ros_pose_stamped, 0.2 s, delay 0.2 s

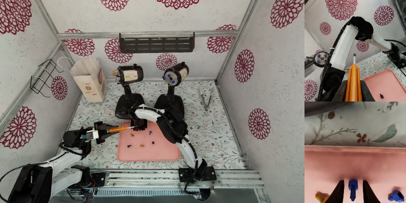R 288 11 18, 3 1 -100, -2 -100 -2, 28. L 164 103 269, 2 -99 16, -83 -11 -55, 19. Camera -159 -76 894, 61 0 -79, -5 -100 -3
right_pose: {position: {x: 0.2876, y: 0.0108, z: 0.0177}, orientation: {x: -1.000, y: 0.011, z: -0.014, w: 0.007}}
right_gripper: {position: 0.0282}
left_pose: {position: {x: 0.1643, y: 0.1028, z: 0.2691}, orientation: {x: 0.311, y: -0.569, z: 0.676, w: 0.350}}
left_gripper: {position: 0.0195}

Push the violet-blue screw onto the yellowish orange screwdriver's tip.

right_pose: {position: {x: 0.2869, y: 0.0084, z: 0.0246}, orientation: {x: -1.000, y: 0.011, z: -0.010, w: 0.003}}
right_gripper: {position: 0.0000}
left_pose: {position: {x: 0.1641, y: 0.1027, z: 0.2690}, orientation: {x: 0.311, y: -0.569, z: 0.676, w: 0.350}}
left_gripper: {position: 0.0000}
